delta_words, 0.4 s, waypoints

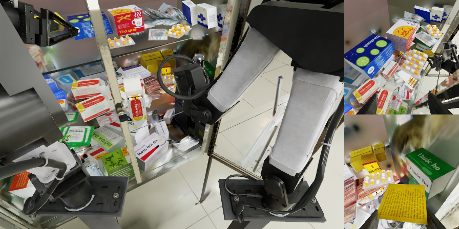R 66 385 541, 7 32 95, 99 10 -10, 58. L -238 153 425, 53 43 73, 82 -3 -58, 65. Camera 482, 0 70 72, 100 0 0

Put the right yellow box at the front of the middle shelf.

R down 18 away 22 tipnear 5 ccw 2 tipleft 3 close 5 L right 0 tipaway 0 open 1
